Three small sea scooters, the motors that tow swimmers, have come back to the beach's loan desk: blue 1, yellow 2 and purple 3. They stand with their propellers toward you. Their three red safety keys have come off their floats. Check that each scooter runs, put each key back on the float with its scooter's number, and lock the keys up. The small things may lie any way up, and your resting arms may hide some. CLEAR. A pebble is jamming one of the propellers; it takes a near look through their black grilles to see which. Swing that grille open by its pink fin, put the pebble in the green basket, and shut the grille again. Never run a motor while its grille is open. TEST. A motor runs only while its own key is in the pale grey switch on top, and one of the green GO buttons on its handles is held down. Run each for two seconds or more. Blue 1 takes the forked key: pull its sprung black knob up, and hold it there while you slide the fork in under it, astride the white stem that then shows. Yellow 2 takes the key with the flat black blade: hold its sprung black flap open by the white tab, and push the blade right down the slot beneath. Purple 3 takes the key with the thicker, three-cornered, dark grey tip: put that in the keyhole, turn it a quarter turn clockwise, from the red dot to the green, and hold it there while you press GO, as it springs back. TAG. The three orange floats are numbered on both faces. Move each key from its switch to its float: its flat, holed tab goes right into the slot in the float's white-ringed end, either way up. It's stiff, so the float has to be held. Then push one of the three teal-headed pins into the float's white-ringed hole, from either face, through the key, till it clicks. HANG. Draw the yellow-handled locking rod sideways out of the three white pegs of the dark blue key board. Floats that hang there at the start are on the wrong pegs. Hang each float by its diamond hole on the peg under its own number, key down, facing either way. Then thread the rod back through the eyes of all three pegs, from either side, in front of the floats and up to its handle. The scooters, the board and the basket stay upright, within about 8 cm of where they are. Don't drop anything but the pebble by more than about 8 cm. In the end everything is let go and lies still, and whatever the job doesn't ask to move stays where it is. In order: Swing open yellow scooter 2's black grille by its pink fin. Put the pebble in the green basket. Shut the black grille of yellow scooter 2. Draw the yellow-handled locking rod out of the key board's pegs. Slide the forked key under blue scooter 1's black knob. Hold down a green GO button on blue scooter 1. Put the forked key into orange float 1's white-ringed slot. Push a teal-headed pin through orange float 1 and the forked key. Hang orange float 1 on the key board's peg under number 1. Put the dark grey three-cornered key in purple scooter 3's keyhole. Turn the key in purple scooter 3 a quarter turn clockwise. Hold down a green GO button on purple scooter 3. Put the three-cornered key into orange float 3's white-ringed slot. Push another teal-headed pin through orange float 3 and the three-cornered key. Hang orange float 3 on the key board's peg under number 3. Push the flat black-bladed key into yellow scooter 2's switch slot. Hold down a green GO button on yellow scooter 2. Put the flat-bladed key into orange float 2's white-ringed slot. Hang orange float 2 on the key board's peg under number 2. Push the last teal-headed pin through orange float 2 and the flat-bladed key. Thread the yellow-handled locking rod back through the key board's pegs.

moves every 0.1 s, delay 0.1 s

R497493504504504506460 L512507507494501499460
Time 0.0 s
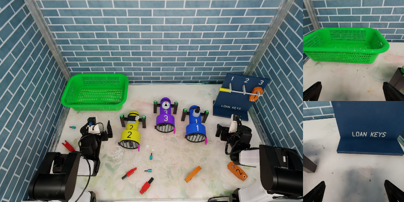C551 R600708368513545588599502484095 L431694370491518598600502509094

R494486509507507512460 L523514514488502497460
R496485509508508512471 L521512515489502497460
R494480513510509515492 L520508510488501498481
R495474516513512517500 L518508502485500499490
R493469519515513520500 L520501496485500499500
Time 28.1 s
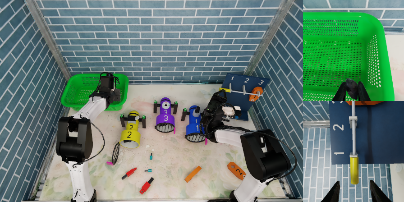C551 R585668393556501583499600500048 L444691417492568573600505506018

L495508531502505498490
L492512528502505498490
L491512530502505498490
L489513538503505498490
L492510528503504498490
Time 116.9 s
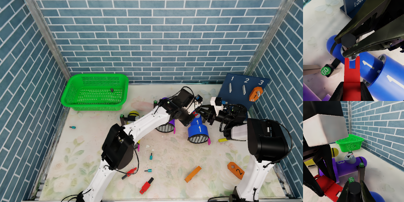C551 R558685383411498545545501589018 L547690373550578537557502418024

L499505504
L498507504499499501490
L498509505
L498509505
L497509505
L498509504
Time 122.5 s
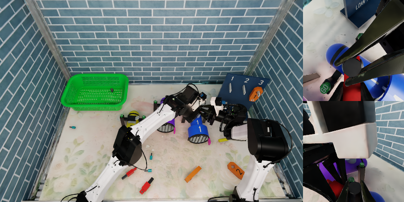C551 R558685382410498544544501590018 L552691378549579536557502418024

L502501501
L502501501
L502501501
L502501501
R502502500500500500514 L501500500
R503505499500500500511 L500499500
R506505497500500500510
R505511495
R504514494495500500500
R504516493493500500500
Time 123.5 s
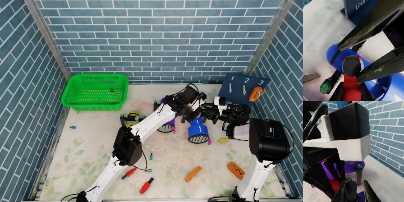C551 R562682382410496543544495590029 L552691378549580536557502418024

R505516493492501501500
R505516492492501501500
R507513494489503503500
R509509497486505504500
R510506503480508506500
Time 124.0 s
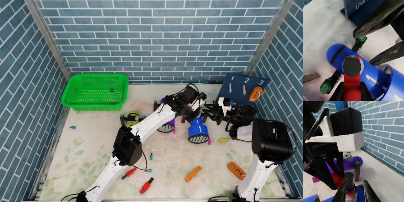C551 R567682381411496545545497589029 L552691378549580536557502418024

R510504507476510507500
R507506512471510508500
R506510517468511509500
R501515519466510508500
R497518518465510507500
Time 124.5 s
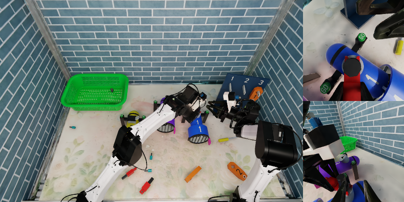C551 R571679385415500553552519583029 L552691378549580536557502418024

R494520515464510506500
R492520513464511504500
R488521509465512502500
R487522506465512500500
R489522501466514498500
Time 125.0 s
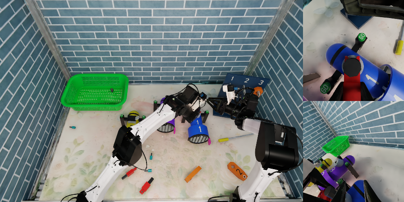C551 R572680392422513561559548565029 L552691378549580536557502418024

R491522499467516496500
R494523493469517493500
R497523490471518491500
R502526485472517488500
R505529482473516486500
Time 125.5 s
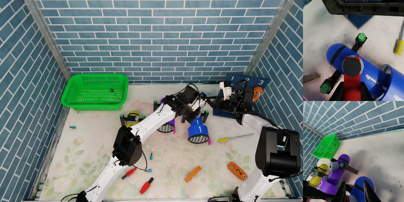C551 R571680393435534567570561537029 L552691378549580536557502418024

R504527482478511488500
R503527481481507489500
R501526480483504490500
R500523480486502490500
R498520480488501490500
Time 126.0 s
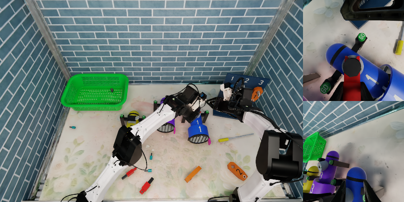C551 R574684391448553567579560514029 L552691378549580536557502418024

R497518480489500490500
R497516480489499491500
R496514481490498491500
R495512483492498493500
R494510484494497494500
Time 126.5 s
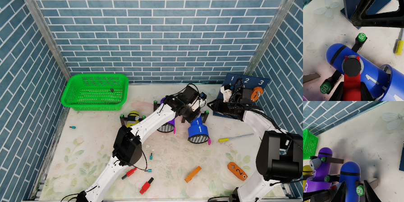C551 R576688388454562564583556506029 L552691378549580536557502418024

R492509485495497494500
R492508486496496495500
R492508487496496495500
R492508487496496495500
R493507488496497496500
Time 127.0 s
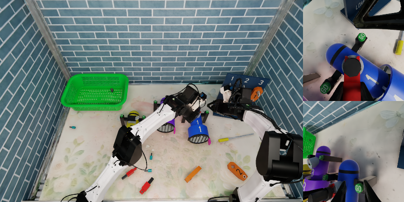C551 R576688387454564562584554506029 L552691378549580536557502418024

R496506491497498497500
R499506494497499499500
R500506496
R500505498
R500504499
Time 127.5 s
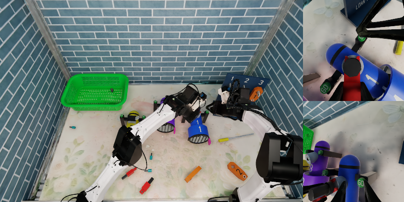C551 R574689385455566560585552507029 L552691378549580536557502418024

R500503500
R500503500
R500503500
R500503500
R500503500
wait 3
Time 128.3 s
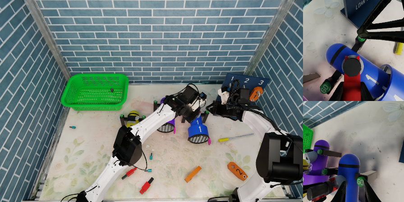C551 R574689384455567559585552506029 L552691378549580536557502418024

hold
R499504501500500501472
R498507501500500501472
R498509500500500501489
R498509501
R498509502
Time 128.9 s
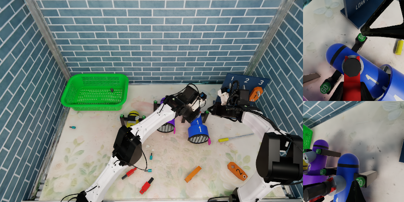C551 R574691384455567559585552506000 L552691378549580536557502418024

R498509502
R498509502
R498509502
R499514499498500500500
R500521496495500500500
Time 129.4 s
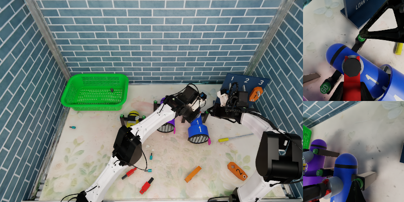C551 R574693384455566560585552507000 L552691378549580536557502418024

R501521495494501500500
R501523493492501499500
R501523490491501499500
R502523490491501499500
R502523490491501499500
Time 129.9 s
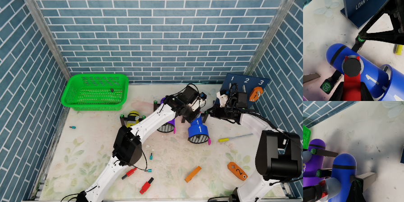C551 R574695385454566560585552507000 L552691378549580536557502418024

R502523490491501499500
R501518492493501499500
R499513495495500500500
R499509497497500500500
R499506498498500500500
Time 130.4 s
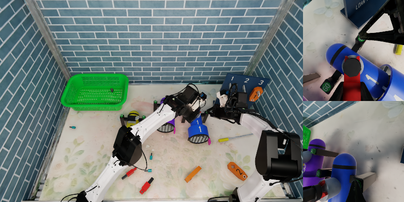C551 R574695385454566560585552507000 L552691378549580536557502418024

R499507498
R499507498
R499507498
R499507498
R499507498
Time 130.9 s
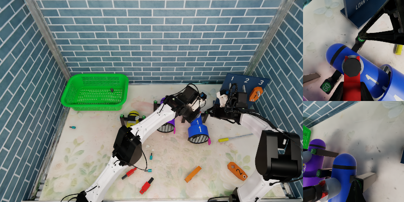C551 R574695385454566560585553507000 L552691378549580536557502418024

R499507498
R499507498
R499507498
R500507497
R500506497
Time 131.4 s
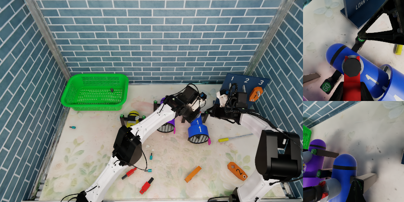C551 R574695385454565560585553507000 L552691378549580536557502418024

R500506497
R500506497
R500506497
R500506497
R500506497
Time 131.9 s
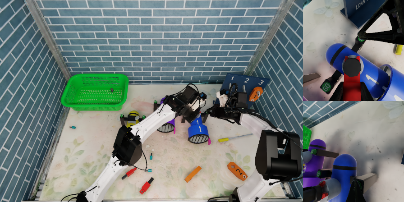C551 R574695385454565560585553507000 L552691378549580536557502418024

R500506497
R499506497
R499506497
R500506497
R499506497
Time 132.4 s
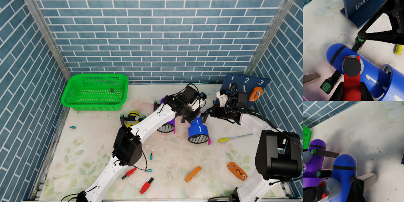C551 R574695385454565560585553507000 L552691378549580536557502418024

R499506497
R499506497
R500506497
R500506497
R499506497
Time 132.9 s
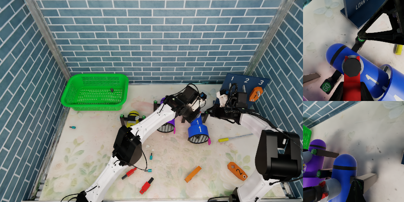C551 R574695385454565560585553507000 L552691378549580536557502418024

R499506497
R499506497
R500506497
R500506497
R499506497
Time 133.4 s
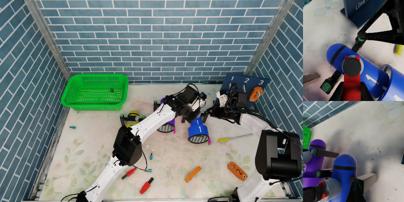C551 R574695385454565560585553507000 L552691378549580536557502418024

R499506497
R500506497
R500506497
R499506497
R500506497
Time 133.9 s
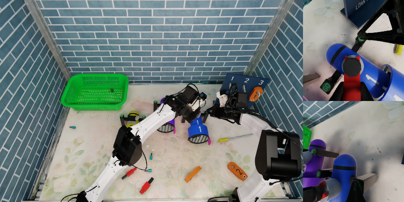C551 R574695385454565560585553507000 L552691378549580536557502418024

R500506497
R499506497
R500506497
R500506496
R499506497
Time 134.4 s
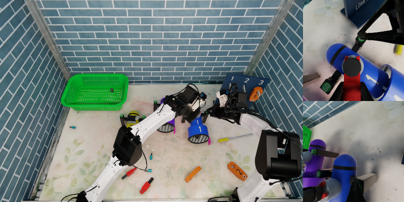C551 R574695385454565560585553507000 L552691378549580536557502418023

R499506497
R500506497
R499506497
R499506497
R500506496
R500506496
R499506496
R500506497
R500506497
R500506496
R500506497
R500506497
R500506496
R500506496
R499506497
R500506496
R500506497
R500506497
R499506496
R500506496
R500506496
R500506496
R500506496
R500506497
R500506497
R500506496
R500506496
R500506496
R500506497
R500506497
R500506496
R500506496
R500506496
R500506497
R500506497
R500494497498500500540
R500483498498500500540
R507474498499502498540
R514472497498504496534
R524466499503506493526
R530455505511506491510
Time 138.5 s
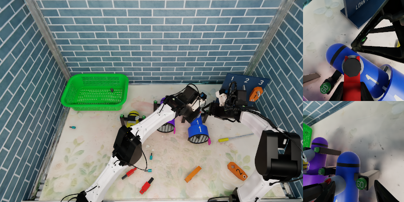C551 R573693383454569556584554504067 L552691378549580536557502418023

R540449510519508486500 L497492498
R547447512524509483500 L494485496501499499490
R551451512525510481500 L491482496
R553459510524510481500 L487479495
R543464511521508484500 L487479495
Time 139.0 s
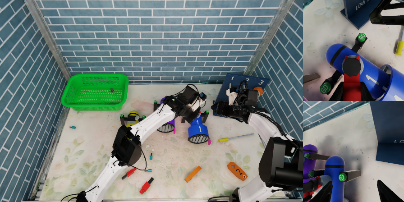C551 R587688383470569566592540499072 L552691378549579537557502418023

R543463510521508485500 L485477493
R545461510521508485500 L484476490
R548459508522508485500 L483474488
R552457508522508484500 L482475487
R551457507521507484500 L482477487
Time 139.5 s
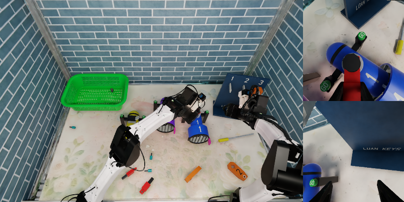C551 R603689382489565575596527491072 L551691377550578537557503418023

R551456507521507484500 L482477487
R537456507519504487500 L484477489
R537454508519505486500 L485479489
R538452510520505485500 L485481489
R542452510520506484500 L483482488
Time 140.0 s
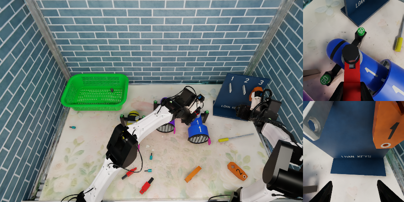C551 R618687382503558581597517484072 L549691375550578538557503418023

R533456508517505487500 L484482489
R525455512517505487500 L485483489
R518455515517504487500 L485485489
R518455517517505487500 L484486489
R516458516516504488500 L483487488497500501490
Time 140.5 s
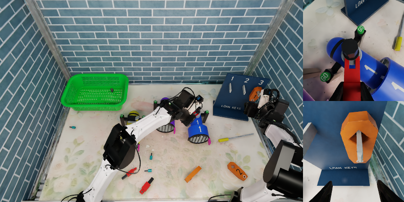C551 R628682384515548586597509479072 L548691374551577539557503418024

R513459515514504489500 L483487489497500502490
R509461512513502491500 L482489488496500502490
R507462510512501492500 L481491487496500502490
R506463509511500493500 L480493486496500502490
R505465508510500494500 L479495486496500503490
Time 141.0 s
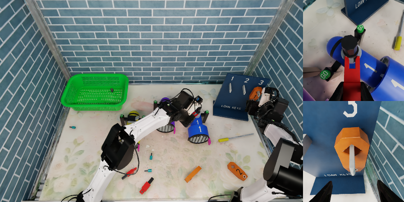C551 R631680386520543588597505476072 L547692374551576539558503418024

R504466507510500494500 L481496487496500503490
R504465507510500494500 L483496489496500502490
R504467507509500495500 L487490492
R502471505508500496500 L490481496
R501479502506500497500 L492476497
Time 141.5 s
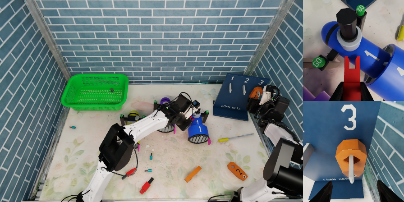C551 R632676388522538590597503475072 L544697371548580536558503418024

R500487499503500498500 L492476497
R499493499 L492476497
R499498499 L493477497
L496482497
L498492497
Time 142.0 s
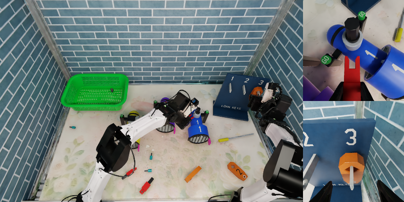C551 R632671388523534591597501476072 L542691371549579537558502419024

L500502498
L500506499
L501506500
L501505500
L501504501
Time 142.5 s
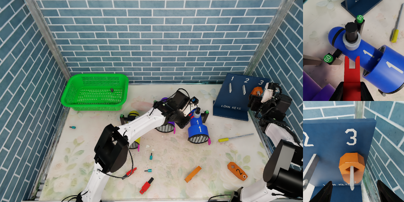C551 R632672388523534591597501476072 L541690370550579537558501418024

L501504501
L501504501
L501504501
L501504501
L501504501
L501504501
L501504501
L501503501
L501503501
hold
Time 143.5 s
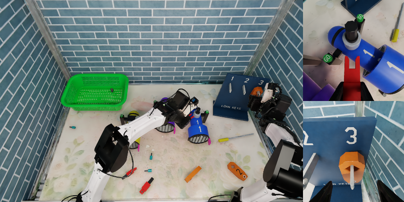C551 R632672388523535591597501476072 L541690370550579536558501418024

hold
L501498501
L501498501
R500502506501499500500 L501498501
R500504512 L501498501
R501504511 L501498501
R502507514502499500500 L501498501
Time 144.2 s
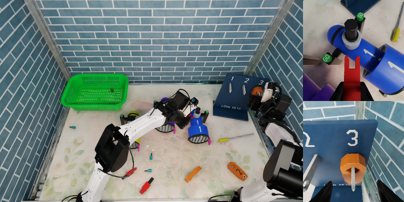C551 R632670390522533592597501476072 L541691370549579536558501418024

R503512514 L501498501
R503513515
R503511512
R503509511
R504508511
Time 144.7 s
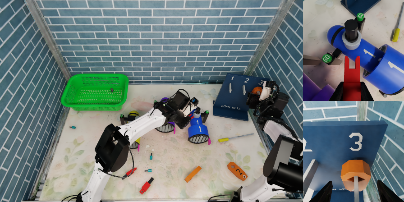C551 R632672393521533592597501477072 L541691370549579536558501418024

R504510513
R504512513
R504512511
R503511508
R503509505
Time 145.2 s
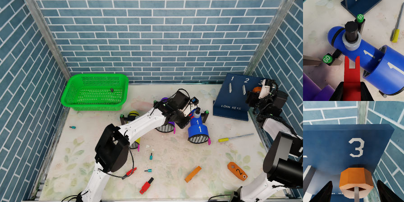C551 R633673396521532592597500477072 L542690370550579536558501418024

R502509504
R502509504
R503509504
R502509504
R501506502
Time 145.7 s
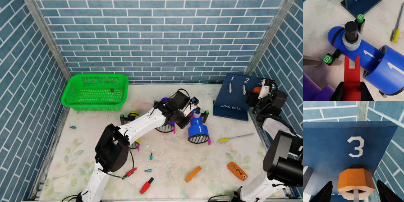C551 R633674397521532592597501477072 L542690370550579536558501418024

hold
hold
hold
hold
hold
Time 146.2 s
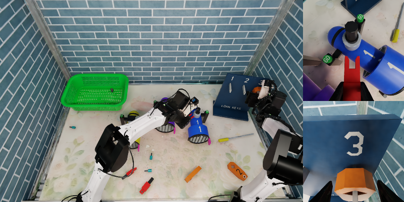C551 R633675397522532592597501477072 L542690370550579536558501418024

hold
R500500500500500500460
R500500500500500500460
R500500500500500500460
R500500500500499500461
R500500500500499500462
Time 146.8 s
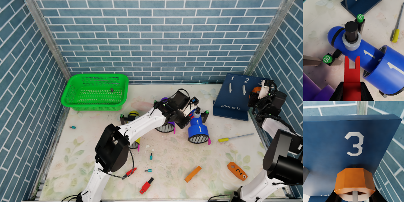C551 R633675397522532592597501477040 L542690370550579536558501418024

R500500500500500500462
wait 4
R500499493 L499497499
R500498487 L498494498
R498499476 L496486496
R494499465 L494480494499500499490
R490498459 L493472492499499497490
R488497460500498499490 L493465490498499494490
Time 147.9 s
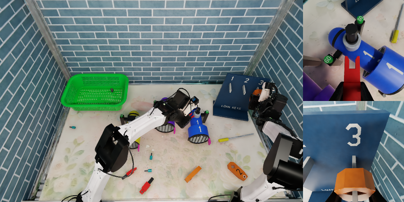C551 R632675391522532592597501476040 L542689370550579536558501418024

R481490465504496494490 L494453488498499491490
R474483470506494489490 L495442487498498487490
R466474474511493484490 L495436486498497484490
R462465478514492480490 L496435486498497482490
R459461479517491477490 L496437486497497482490
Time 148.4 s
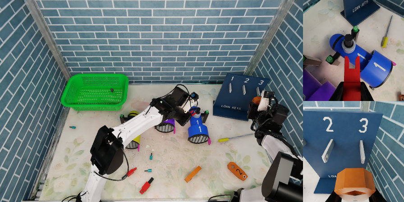C551 R624672379520526594598495481040 L542678368556575536559494419024

R461460479518492476490 L497441486496497482490
R463461478519493476490 L497444486496498482490
R463462478519494476490 L497444486496498481490
R464462476519494476490 L497440486497498481490
R464462475519495476490 L496439486497498480490
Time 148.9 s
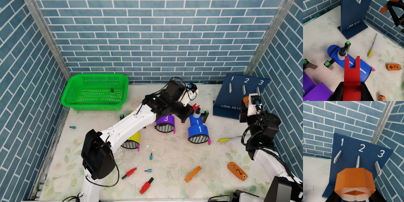C551 R607659373510502599595471491040 L542662364567565535560480422024

R464464474519495477490 L496440485497498480490
R464466474519496477490 L496440486497498480490
R466470474519496478490 L495442485497498481490
R467472475518497479490 L495444485497499482490
R477479480514499484490 L495453487498499485490
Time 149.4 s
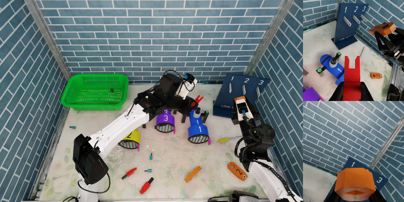C551 R592647365497479598585448492040 L542646361578552536557465426024

R477479479514498484490 L495452487499500485490
R476480478515498484490 L495449485499500484490
R478485480512498486490 L495451486500500485490
R474484479513497485490 L494446484501500484490
R472482477514497484490 L494443483501500483490
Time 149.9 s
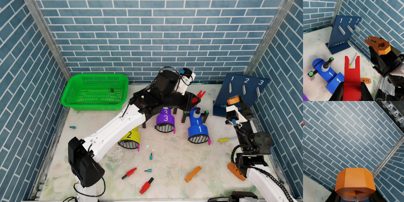C551 R581638359485464592575435486040 L543636359583543535554455429024

R476487480512498486490 L495448484501500485490
R474487478513498485490 L494446484501500484490
R473487477514498484490 L494443483501500483490
R476490480512498486490 L493448484501501485490
R476488479513498486490 L493444482501501484490
